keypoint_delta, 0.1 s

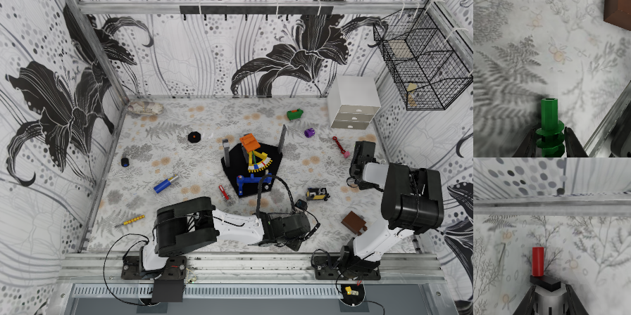R 503 878 440, 61 75 26, 11 25 -96, 30. L 199 882 223, 57 81 15, 70 -38 -60, 26. Camera 903, -1 86 52, 100 1 0

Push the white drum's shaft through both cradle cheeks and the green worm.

R493475500505506469498491526 L500473503481510516517490485
